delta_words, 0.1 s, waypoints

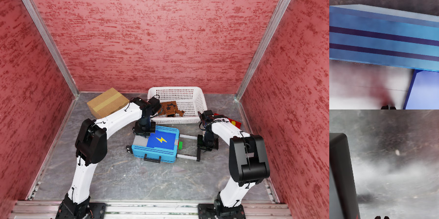R 217 824 414, -4 100 -3, 98 3 -17, 0. L -83 788 476, 2 100 1, 100 -2 -2, 0. Camera 882, 1 77 64, 100 -1 0

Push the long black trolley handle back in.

R left 34 up 4 away 14 tipaway 3 ccw 1 tipright 2 L left 13 down 25 near 9 tipnear 3 tipleft 3
